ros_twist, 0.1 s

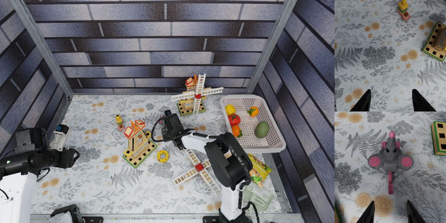R 426 -70 53, 66 20 -73, 30 -95 1, 42. L 218 322 206, 56 -11 -82, -18 -98 0, 57. Camera -120 -59 874, 64 0 -77, 0 -100 0

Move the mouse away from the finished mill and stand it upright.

right_twist: {linear: {x: 0.015, y: 0.002, z: -0.018}, angular: {x: 0.00, y: 0.00, z: 0.00}}
right_gripper: {position: 0.041}
left_twist: {linear: {x: 0.000, y: 0.000, z: 0.000}, angular: {x: 0.00, y: 0.00, z: 0.00}}
left_gripper: {position: 0.057}
